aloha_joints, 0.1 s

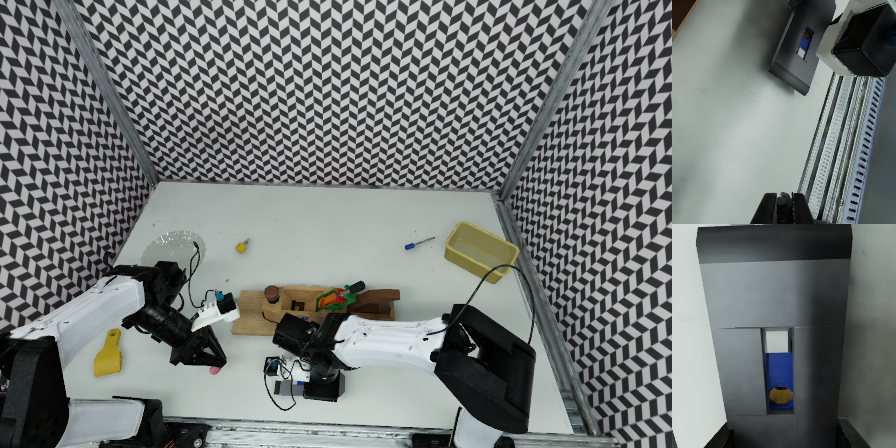R joints 66 98 58 -42 -2 -22, 119 -16 23, 1 11 -99, 100 -2 0, 52. L joints -3 76 42 -71 41 60, 135 187 93, -23 -65 -72, -76 -34 55, 10. Camera -110 -51 817, 65 2 -76, 4 -100 1
[-0.045, 1.322, 0.733, -1.242, 0.723, 1.049, 0.10, 1.154, 1.718, 1.009, -0.738, -0.039, -0.389, 0.55]

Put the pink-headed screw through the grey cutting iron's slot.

[-0.045, 1.322, 0.733, -1.242, 0.723, 1.049, 0.00, 1.150, 1.722, 1.015, -0.755, -0.049, -0.399, 0.12]
